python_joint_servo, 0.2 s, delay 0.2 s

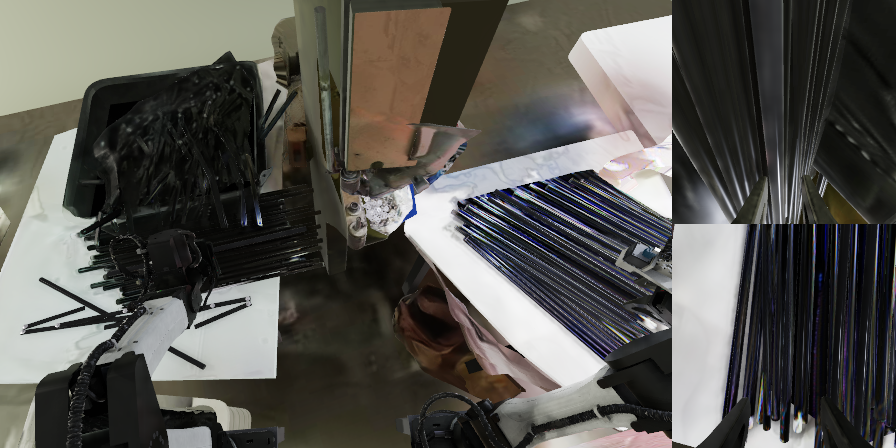R joints -66 116 108 -84 -20 -115, 205 -549 139, 29 18 -94, 73 -68 9, 50. L joints 8 92 39 7 5 -92, 392 270 46, 70 1 -71, 70 13 70, 25. Camera 54 12 798, 45 -3 -89, -7 -100 0
right.servo_j([-1.154, 2.027, 1.878, -1.474, -0.350, -2.000])
right.gripper.move(0.050)
left.servo_j([0.145, 1.600, 0.687, 0.118, 0.094, -1.601])
left.gripper.move(0.025)

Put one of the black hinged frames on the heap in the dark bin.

left.servo_j([0.098, 1.399, 0.653, -0.110, 0.039, -1.631])
left.gripper.move(0.036)
